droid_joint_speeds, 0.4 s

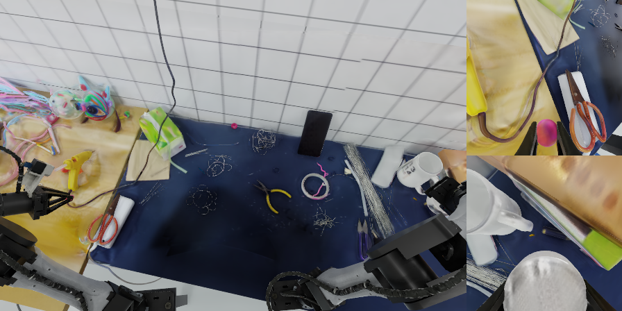R joints -65 102 82 -45 -3 -5, 189 -616 138, 23 -37 -90, -86 -52 0, 69. L joints 52 128 101 -89 41 90, 298 428 96, 31 -67 -68, -56 -71 44, 21. Camera 24 -33 819, 46 -4 -89, -8 -100 0

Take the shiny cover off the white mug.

[-0.04, 0.06, -0.34, 0.38, 0.03, 0.05, 0.30, -0.25, -0.29, -0.34, 0.08, -0.04, -0.41, 0.82]
